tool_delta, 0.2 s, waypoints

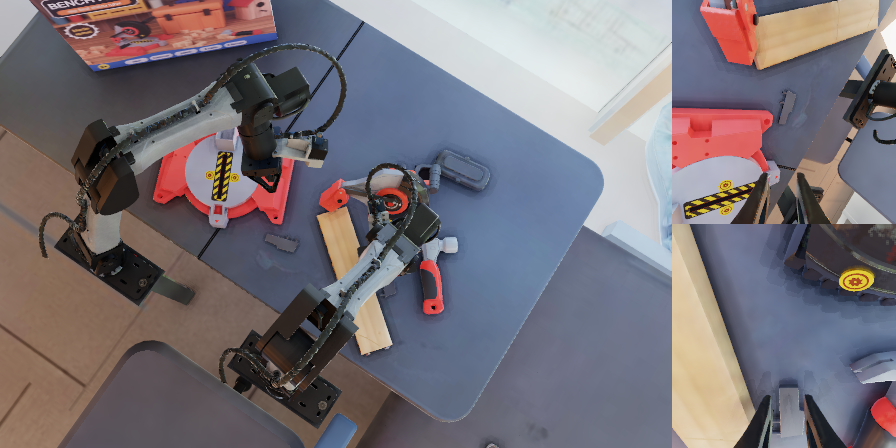R 94 1329 192, 0 100 5, 98 -1 18, 26. L -115 1202 322, 13 88 -45, 1 -46 -89, 22. Camera 1355, 0 98 20, 100 0 0

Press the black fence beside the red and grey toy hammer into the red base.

R499500501500500500499 L500500500500500500499
